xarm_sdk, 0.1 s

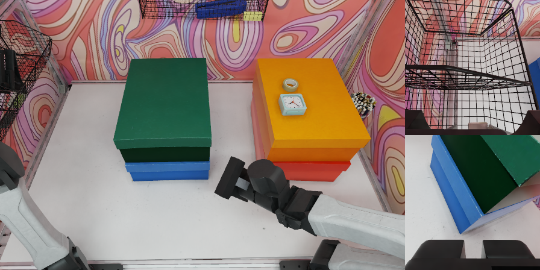R 237 -89 101, 64 59 -50, 77 -44 46, 0. L 414 497 279, 64 -4 -77, -4 -100 2, 45. Camera -110 3 768, 60 -1 -80, -2 -100 1
right.set_servo_cartesian([236.7, -88.5, 101.0, 137.6, -47.4, 93.9])
right.set_gripper_position(0)
left.set_servo_cartesian([413.9, 497.3, 279.4, 178.2, -39.9, -1.1])
left.set_gripper_position(515)

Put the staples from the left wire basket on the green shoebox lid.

right.set_servo_cartesian([236.9, -88.8, 100.7, 137.7, -47.3, 93.8])
left.set_servo_cartesian([408.1, 497.7, 279.7, 179.4, -39.5, -2.2])
left.set_gripper_position(524)
